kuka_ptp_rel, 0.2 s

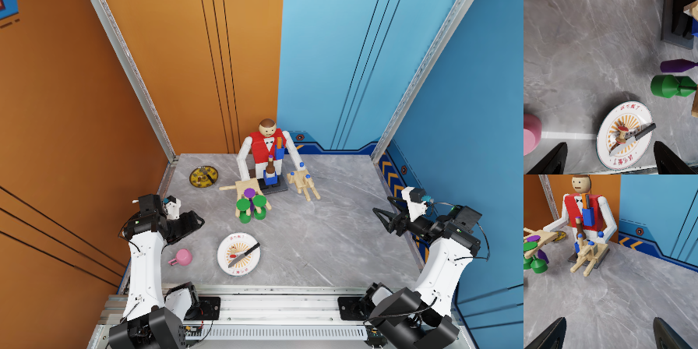R joints -47 57 55 -56 -73 -58, 249 -335 286, 80 55 -25, 56 -83 0, 74. L joints 21 58 52 -63 29 -7, 228 305 176, 47 -34 -82, 25 -83 49, 75. Camera -123 55 885, 64 1 -77, 0 -100 -1

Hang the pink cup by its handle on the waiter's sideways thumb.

R: GRIP(74.7)
L: PTP_REL {A1 2.81, A2 0.02, A3 -0.60, A4 -1.30, A5 -0.62, A6 -4.47}
L: GRIP(76.0)
